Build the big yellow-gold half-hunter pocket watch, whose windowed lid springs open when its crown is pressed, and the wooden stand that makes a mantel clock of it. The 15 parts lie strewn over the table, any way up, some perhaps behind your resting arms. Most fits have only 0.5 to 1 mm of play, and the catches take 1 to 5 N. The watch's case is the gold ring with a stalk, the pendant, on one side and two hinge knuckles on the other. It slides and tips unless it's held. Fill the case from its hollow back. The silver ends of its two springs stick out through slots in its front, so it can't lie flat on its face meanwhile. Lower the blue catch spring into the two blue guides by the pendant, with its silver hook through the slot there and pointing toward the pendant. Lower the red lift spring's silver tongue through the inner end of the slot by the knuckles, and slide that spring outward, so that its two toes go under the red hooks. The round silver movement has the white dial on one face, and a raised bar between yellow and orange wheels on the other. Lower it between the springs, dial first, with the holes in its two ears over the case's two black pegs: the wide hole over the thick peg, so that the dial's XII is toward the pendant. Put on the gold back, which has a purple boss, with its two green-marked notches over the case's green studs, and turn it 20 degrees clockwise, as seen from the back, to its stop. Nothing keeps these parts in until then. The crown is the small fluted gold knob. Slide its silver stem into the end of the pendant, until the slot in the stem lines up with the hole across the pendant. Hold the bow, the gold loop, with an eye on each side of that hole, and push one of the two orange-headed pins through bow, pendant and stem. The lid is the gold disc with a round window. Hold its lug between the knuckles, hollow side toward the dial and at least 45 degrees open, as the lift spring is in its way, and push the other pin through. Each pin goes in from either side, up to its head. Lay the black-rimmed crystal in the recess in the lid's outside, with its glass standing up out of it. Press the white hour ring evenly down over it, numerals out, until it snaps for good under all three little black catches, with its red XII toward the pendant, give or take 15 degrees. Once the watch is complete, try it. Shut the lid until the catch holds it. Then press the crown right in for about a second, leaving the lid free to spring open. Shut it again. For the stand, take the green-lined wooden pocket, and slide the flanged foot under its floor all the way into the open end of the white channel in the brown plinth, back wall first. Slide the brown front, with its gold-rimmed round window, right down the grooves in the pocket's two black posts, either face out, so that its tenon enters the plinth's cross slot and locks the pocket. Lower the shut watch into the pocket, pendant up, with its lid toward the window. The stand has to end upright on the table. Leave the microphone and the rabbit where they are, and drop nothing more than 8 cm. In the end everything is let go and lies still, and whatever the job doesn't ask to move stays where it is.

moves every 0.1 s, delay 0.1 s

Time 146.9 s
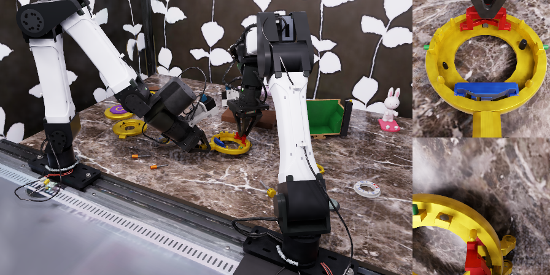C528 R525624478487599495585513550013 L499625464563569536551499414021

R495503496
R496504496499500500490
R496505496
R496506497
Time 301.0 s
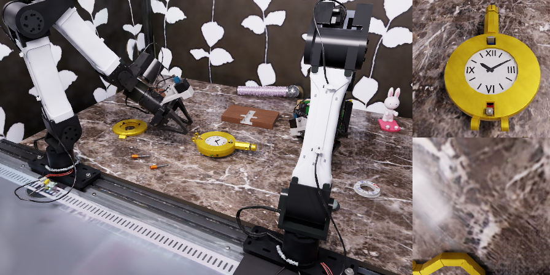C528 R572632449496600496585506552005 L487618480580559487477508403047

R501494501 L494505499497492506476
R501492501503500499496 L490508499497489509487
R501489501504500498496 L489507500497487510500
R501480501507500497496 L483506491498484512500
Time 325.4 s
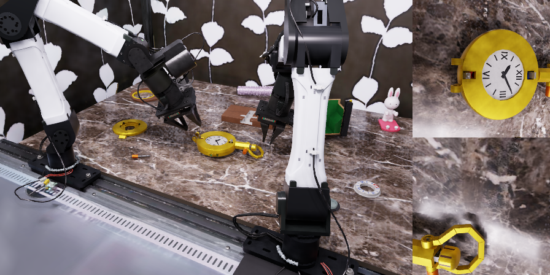C528 R540622465481597513594521474016 L489611469545585525589460477037

L450504509495505517500
L449506509495505517500
L449507509495506517500
L452507509495506515500
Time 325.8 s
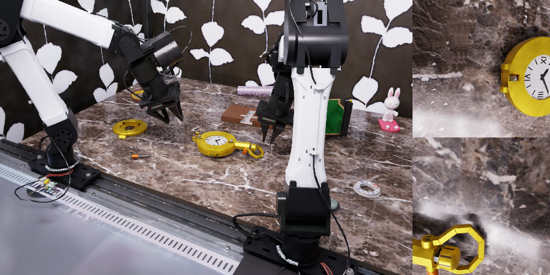C528 R540622465481597513594521474016 L476609474536590523592469478037

L452508510495506515500
L452510510495506514500
L457511509496506513500
L457514509496506513500
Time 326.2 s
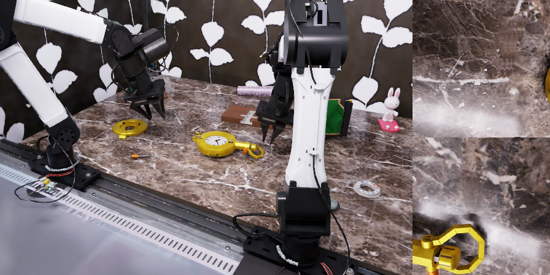C528 R540622465481597513594522474016 L463610481526594522595478478037

L459515510496506512500
L461516511496505512500
L462516509495504511500
L466516506495503509500
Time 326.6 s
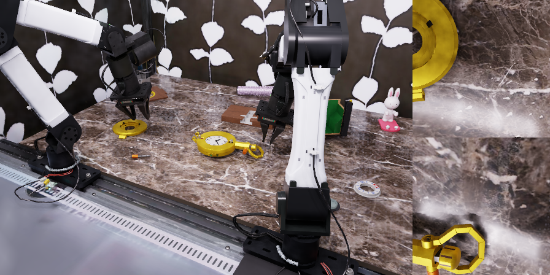C528 R540622465481597513594522474016 L451614487517596521597488479037

L469516503494501509500
L479512498495502507500
L483510498495502505500
L483510498495501505500
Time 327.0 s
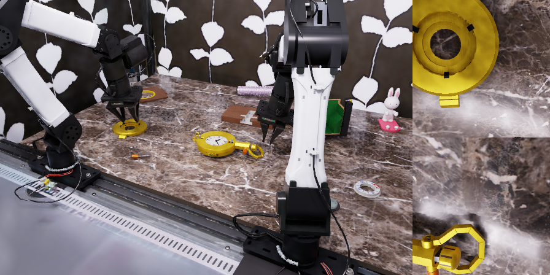C528 R540622465481597513594522474016 L444617490511597520598493480037

L482511499495500506500
L486510499495501505500
L487509499495501505500
L487509499495500504500
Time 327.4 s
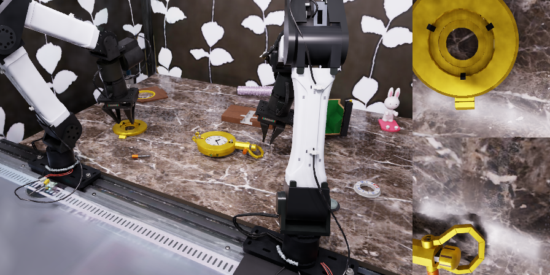C528 R540622465481597513594522474016 L440619491508598519598496482037

L488508499496500504500
L488508499496500504500
L490507498496500504500
L491506497496500503500
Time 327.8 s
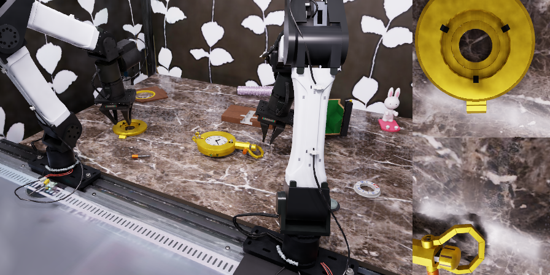C528 R540622465481597513594522474016 L437620492506598518598497483037

L493505496496501503500
L494505496496501503500
L495504496496501503500
L495504496496501503500
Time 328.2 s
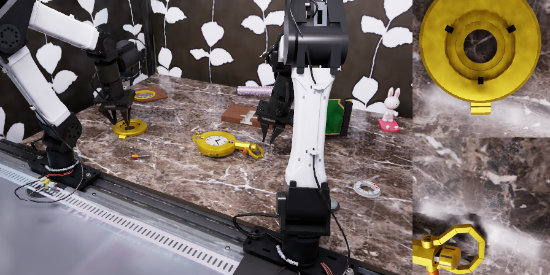C528 R540622465481597513594522474016 L437621492505598518598498483037

L496503496497500502500
L497501497
L498501497
L499500498
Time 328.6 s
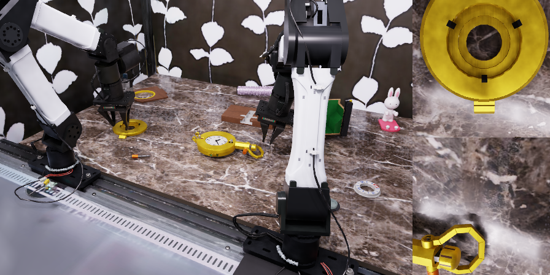C528 R540622465481597513594522474016 L436621492504599516598499483037

hold
hold
hold
hold
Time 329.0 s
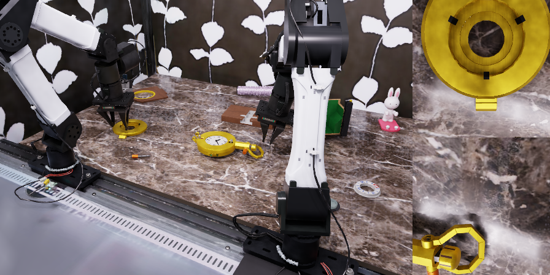C528 R540622465481597513594522474016 L435622491503599515598499483037

hold
L504503506502500499500
L507506510504501497500
L505512509503501498500
L502515506
L501513503
L502511504501500499500
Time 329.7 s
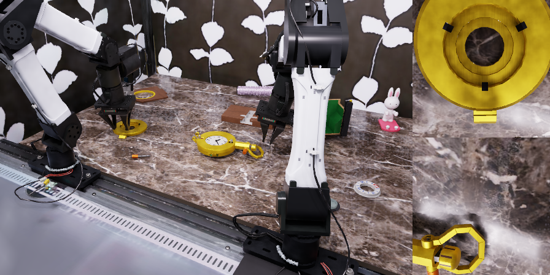C528 R540622465481597513594522474016 L436625492503599515598499482037

L503510505
L503508505
L501509502
L501508501
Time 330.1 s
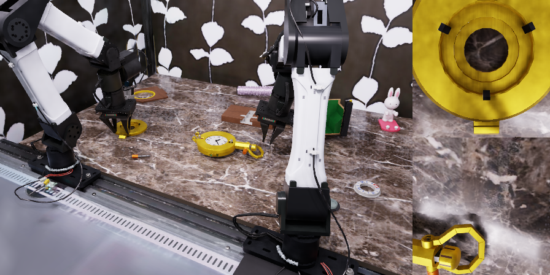C528 R540622465481597513594522474016 L436628493503599515598499482037

L500510500500500500500
L500510500
L500509501
L500506501
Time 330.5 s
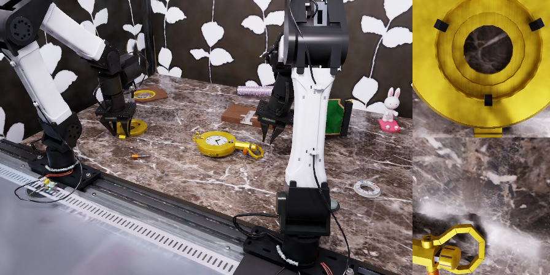C528 R540622465481597513594522474016 L435630492503599514598500482037

L501503501
L501502502
L501502501
L501502501
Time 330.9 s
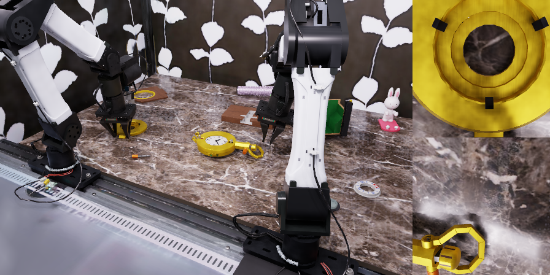C528 R540622465481597513594522474016 L435631492503599515598500483037

hold
hold
L501501500500500500470
L500500500500500500470
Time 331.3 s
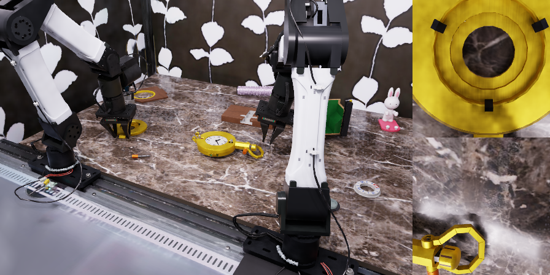C528 R540622465481597513594522474016 L436631493503599515598499483030

L500500500500500500485
L500500500500500500488
L500500500500500500488
L500500500500500500488
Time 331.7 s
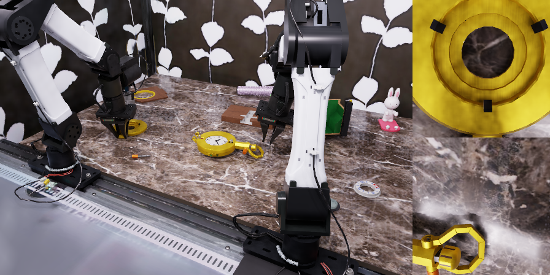C528 R540622465481597513594522474016 L436632493503599515598499483020

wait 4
R491491501504502506500 L499497499
R482483501508504512500 L499495498501500499490
R476471497512506516510 L499489498503500498490
R473456496516508518510 L498483497505500496490
R477453500516507515506 L499482499505500496490
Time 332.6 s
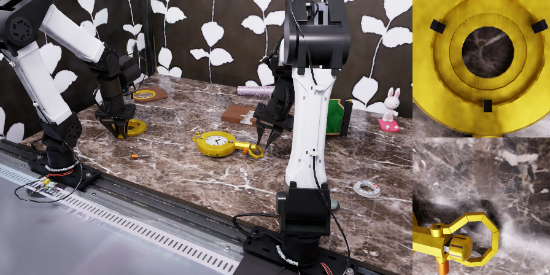C528 R535621461472595515591531472023 L435631492504599516598499483020

R477452500517507515500 L508481499506504493490
R476455497516508517500 L517482497507508490490
R479464495513507515500 L518484497506509490490
R477458496514507516500 L524486493506513489490
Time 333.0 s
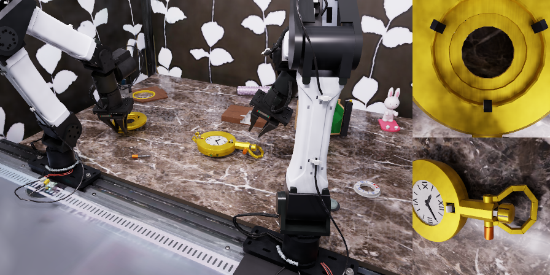C528 R529610458461587529583547470025 L437626491510597522598494480020

R476454498516507516500 L529489490505516489490
R478460497514506514500 L527491491504515491490
R476456496515506515500 L530489492505515489490
R475454496516507517500 L532487493506516488490
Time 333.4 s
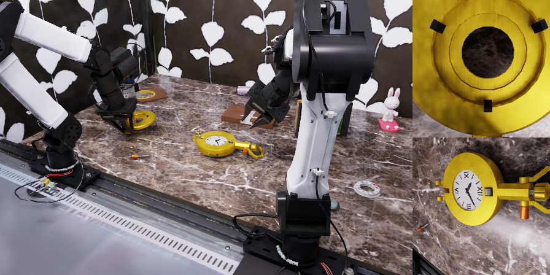C528 R524601455453578541574560470025 L442624487520596522593488466020

R479460497514506515500 L529487494506514488490
R482466494513503510500 L533486492507516487490
R485473493512500506500 L536485491507518486490
R489481494509499504500 L542484487508521484490
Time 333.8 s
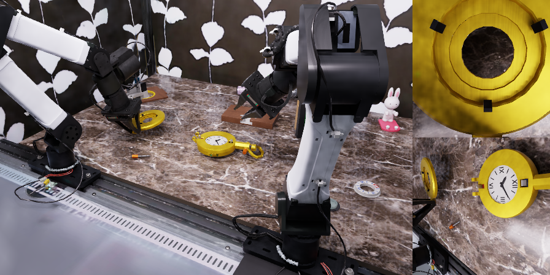C528 R519594452447568550566571473025 L449623484530593521587483453020

R493484498507500503500 L544482487508522482490
R496485503506500502500 L545480487508523481490
R496487504506500502500 L546478487508523481490
R496487503506500501500 L547477486508523481490
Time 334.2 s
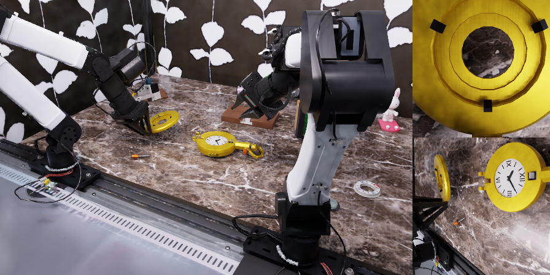C528 R517593450446566551564572475025 L458622478544588516572476435020

R496487503506500501500 L547477485508524480490
R497488503505500501500 L547478484507524481490
R499491502504500501500 L546478483507524480490
R500496502 L547476481507525480490
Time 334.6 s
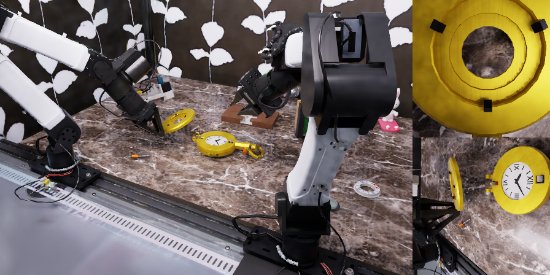C528 R516590450445564554564574477025 L469619473557582508553471421020

R500498501 L547475481508525479490
L546474481507524479490
L543474483507522480490
L538474486506519481490
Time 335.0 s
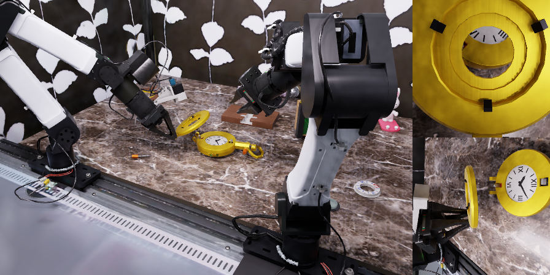C528 R516589451445563555563574479025 L478618466565576497532469410020

L534474488505517483490
L532475490504514484490
L530475491504513485490
L529475492504511486490
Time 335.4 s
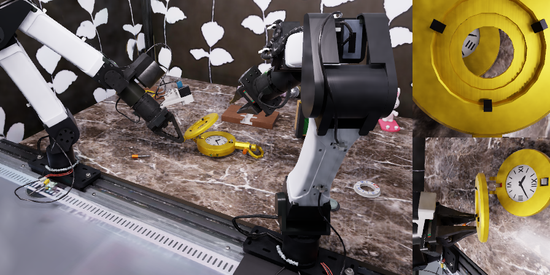C528 R516589451445563555563574479025 L483619463569572489518469407020

L528473494504510486490
L528473495504510486490
L528473495503510486490
L527474495503509487490
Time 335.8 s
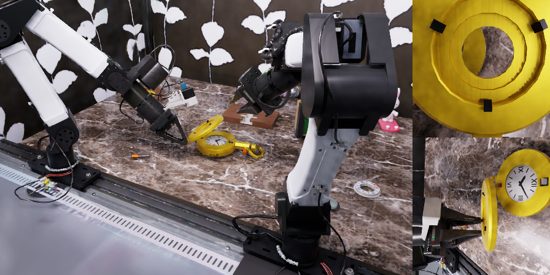C528 R516589451445563555563574479025 L486619461569571486511469405020

L524474495503508487490
L522474497503506488490
L520474499502505488490
L519475499502505489490
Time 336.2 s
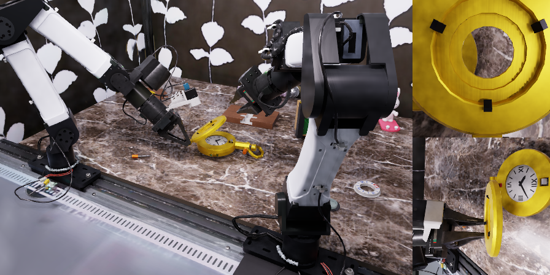C528 R516589451445563555563574479025 L487619460570570483507470405020

L519475499502504489490
L519475500502504489490
L516478500502503490490
L510485499501503493490
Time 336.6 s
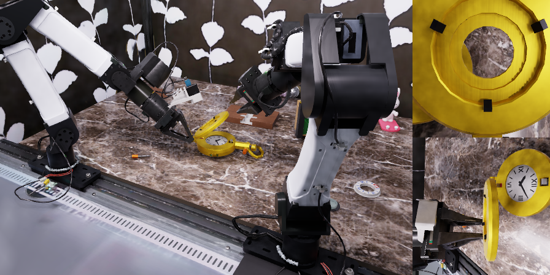C528 R516589451445563555563574479025 L490615460573566483504470405020

L504493499500502496490
L501497499
hold
hold
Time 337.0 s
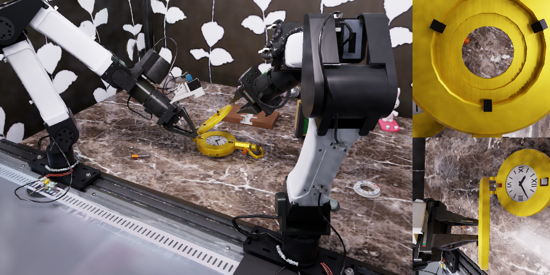C528 R516589451445563555563574479025 L492613459576562481500470404020

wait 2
R499500506502501500500
R498500512503503500500
R494505513503503500500
R491512513
R493514510
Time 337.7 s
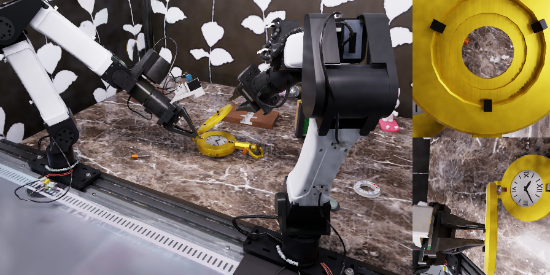C528 R515589452444561557563575481025 L492613459576562481500470404020

R495514510498503499500
R496512510499502499500
R497510508
R497510509
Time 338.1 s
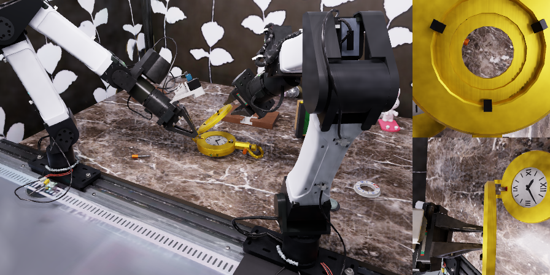C528 R512592453444561556563575480025 L492612459576562481500471404020

R497510509
R497510508
R497511507499502499500
R497512507498502499500
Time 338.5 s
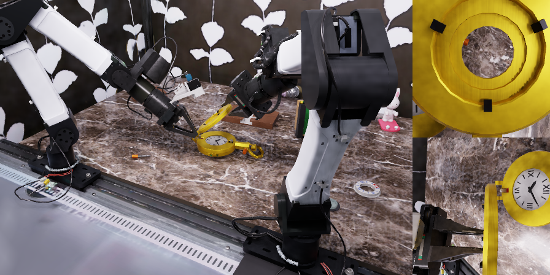C528 R511593455444561556563575480025 L492612459576562481500471404020

R496513507498502499500
R497512506498502498500
R498510505
R500507505
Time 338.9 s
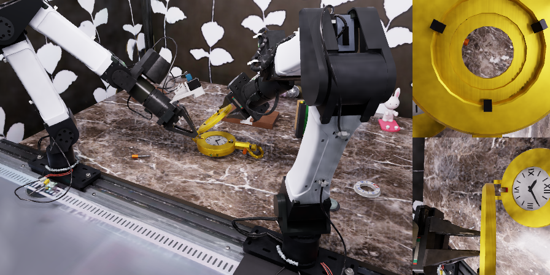C528 R510595455444562555563575480025 L492612459576562481500471404020

R501507505
R501507504
R501507504
R500506503
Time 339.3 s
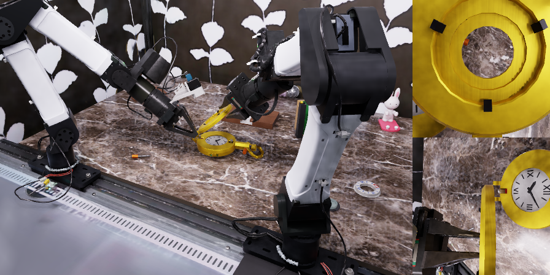C528 R510595456445562555563575479025 L492612459576562481500471404020

R500504502
R500502501
hold
hold
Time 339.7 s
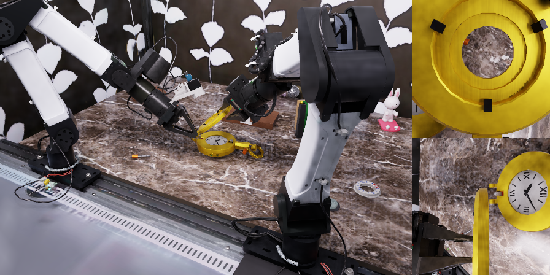C528 R510596456446563556564574478025 L492612459576562481500470404020

R500500500500500501475
R500500500500500501475
R500500500500500501491
R500500500500499500491
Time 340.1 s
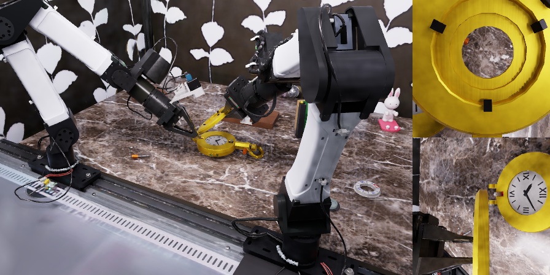C528 R510596456446563556563574478011 L492612459576562481500470404020

R500500500500499500491
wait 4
L500500500501499500514
L500500500501500500514
L500500501501499500511
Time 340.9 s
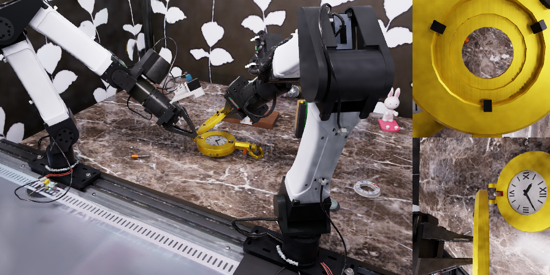C528 R510597456446563555564574477011 L492612459576562481500471404027

R499496500 L500503500
R499495500 L499504500
R499495500 L499504500
R499495501 L499504499
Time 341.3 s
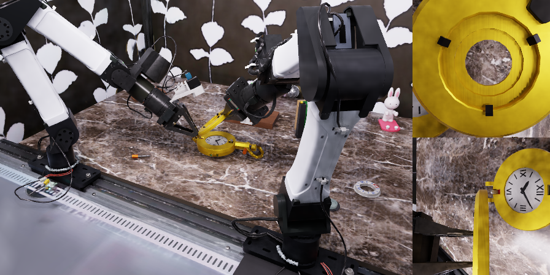C528 R510598456446564554564573477011 L493612460577562482500472404033

R499495501 L499504499
R500495501 L499503499
R500495501 L499503499
R500495501 L499503500
R500496501 L499503500
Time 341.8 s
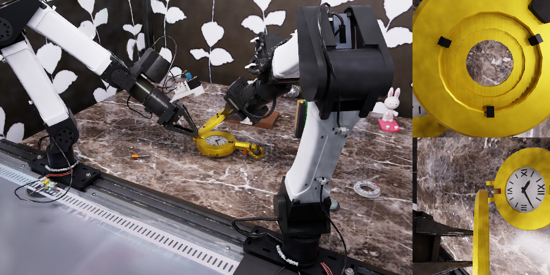C528 R510598456446564554564574477011 L493612460577562482501472404033

R500497501 L499502500
R500497501 L499501499
R500498501
R500498501
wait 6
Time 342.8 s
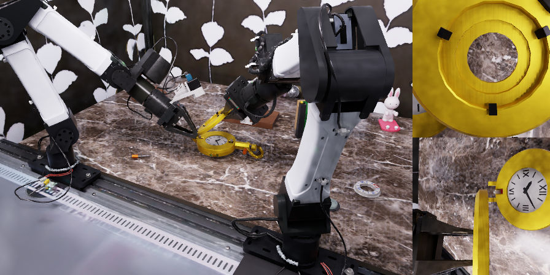C528 R510597456445563555564574478011 L492612459576563482501471404033

L499498501
L498497502500500499500
L495492503501499497500
L493488504502498494500
R507504498500505494491 L491482504503498492500
R514509496501510487491 L491480506504497491500
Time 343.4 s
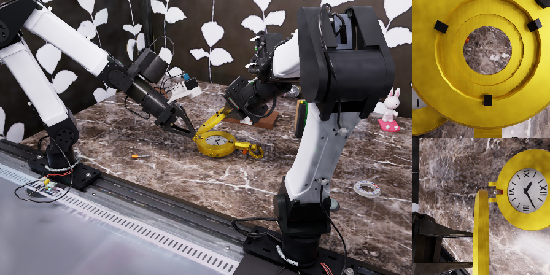C528 R510597456446563555564574478011 L490611459577561483501472404033

R515509495502513483491 L482491506504497499490
R512512493502513482491 L471506504503496507490
R511518492501513484491 L465517504503496513495
R509520497501514483491 L457523504504495517500
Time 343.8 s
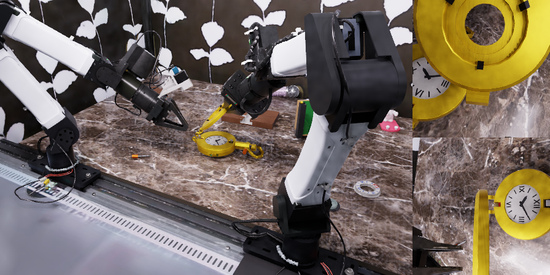C528 R511593456457564564571568479011 L485608460579560487503475403024

R505517504503516482491 L453523505506495519500
R504512507504514485491 L460518505505496516500
R499508516506514486491 L458518505506496518500
R495506524507514486491 L455521505506495519500
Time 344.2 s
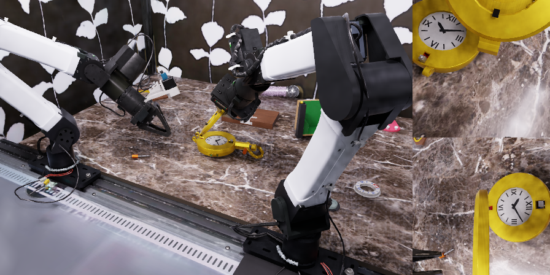C528 R508595455470566569577559477011 L474612461570571494511480403024

R493505523506512488491 L461517504505496517500
R490498529508511489491 L460516505505496516500
R491493532510512490491 L462517505505496516500
R489494532509511490491 L463515505505496516500
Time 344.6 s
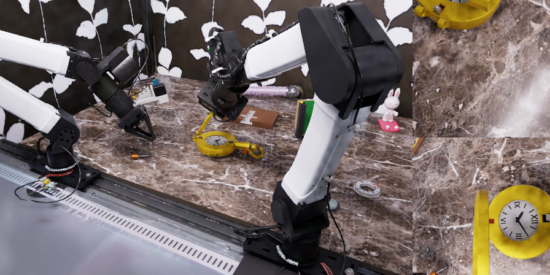C528 R503596461481566573582551475011 L463616462559580500518487403024

R493498524507510492491 L471512503504498512500
R497501517505508494491 L474510503503498511500
R499503512503506495491 L476509504503498509500
R497504510502505496491 L478508504503498508500
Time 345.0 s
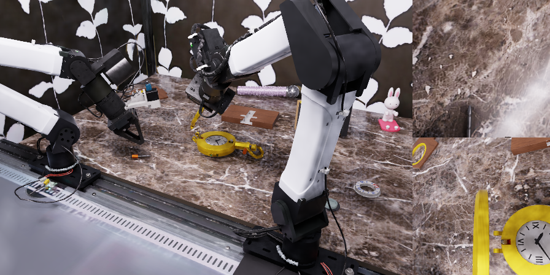C528 R498594467487562577584549475011 L455618462551586505522492403024

R496505508501504497491 L480507503503498507500
R497506506501503497491 L483506502503498506500
R498507506500503497491 L484505502503499506500
R498507506500503497491 L485505503503499506500
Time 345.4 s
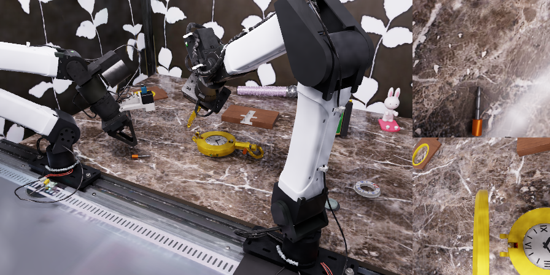C528 R496594469487562577584548476011 L451620463547588508525496403024

R497507506500503497491 L486505503502499505500
R497507505500503496491 L488504503502499504500
R499508503500503497491 L491503502502499503500
R502508503500504497491 L494502501501500503500
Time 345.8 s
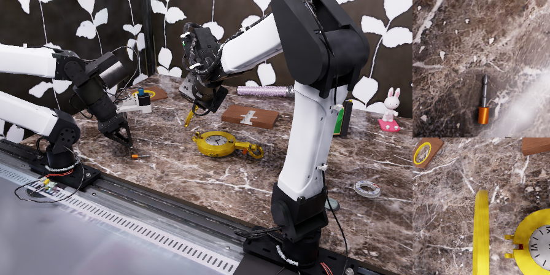C528 R494594470486562577584548476011 L448621464544589510526498404024

R504508502500504497491 L495502501
R504508502500504496491 L496502501
R504508502500504496491 L497501500
R504507502500504497491 L497501501
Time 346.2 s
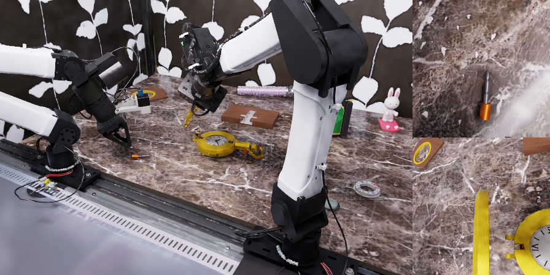C528 R494595470487562577585547476011 L447621464542590511526499404024

R503504502500503498491 L498501501
R503501502
hold
hold
